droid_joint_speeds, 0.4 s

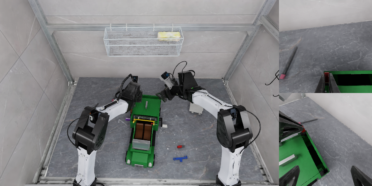R joints 18 116 89 -12 -26 -21, 508 -65 167, 53 63 -57, 77 -64 1, 90. L joints -27 118 82 -4 -16 -10, 523 94 122, 79 -10 -61, -14 -99 -2, 9. Camera -111 65 899, 63 0 -78, 0 -100 0

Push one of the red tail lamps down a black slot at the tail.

[0.00, 0.00, 0.00, 0.00, 0.00, 0.00, 0.03, 0.00, 0.02, -0.02, -0.01, -0.01, 0.00, 1.00]
